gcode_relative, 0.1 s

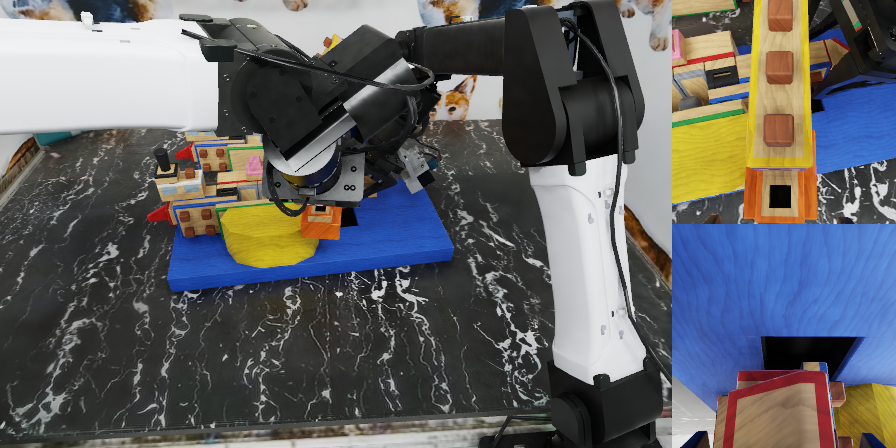R 405 -88 85, -5 56 -83, -99 -10 -1, 68. L 262 -39 195, 69 -9 -72, -12 -99 0, 51. Camera -158 -35 505, 74 -4 -67, -6 -100 0

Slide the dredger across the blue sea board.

T1 G91 G1 X-0.2 Y0.1 Z-0.3 A0.0 B0.0 C0.0 S68.7
T2 G91 G1 X0.0 Y0.0 Z0.0 A0.0 B0.0 C0.0 S51.8
